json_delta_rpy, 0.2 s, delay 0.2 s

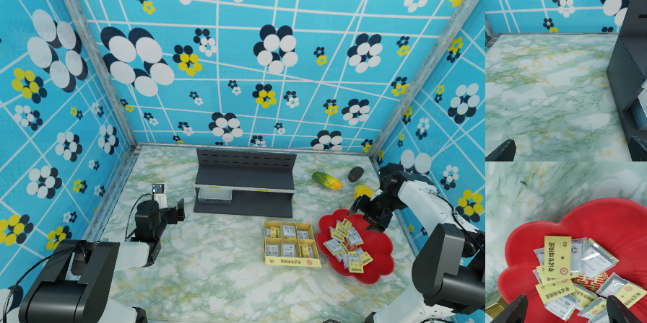R 335 -358 96, 9 14 -99, -61 -78 -17, 66. L 388 304 82, 92 2 -40, 3 -100 1, 93. Camera -51 45 797, 67 0 -74, 3 -100 3

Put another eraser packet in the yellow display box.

{"right": {"position": {"x": 0.0, "y": -0.1, "z": 0.0}, "rotation": {"roll": 0.1, "pitch": -0.2, "yaw": -0.2}}}
